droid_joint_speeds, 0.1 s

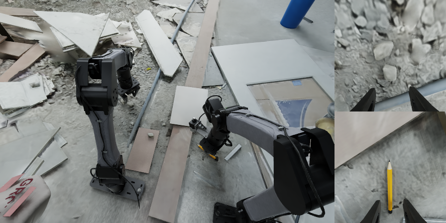R joints 32 89 52 -49 -1 -29, 220 -80 29, 4 7 -100, 87 -48 0, 35. L joints 14 117 91 -62 -1 -47, 382 331 42, 2 3 -100, 87 -49 0, 50. Camera -128 -5 709, 57 16 -80, 27 -96 -1

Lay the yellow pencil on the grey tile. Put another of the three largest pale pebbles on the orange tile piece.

[0.00, 0.00, 0.00, 0.00, 0.00, 0.00, 0.63, 0.01, 0.02, 0.02, -0.01, 0.01, 0.01, 0.45]
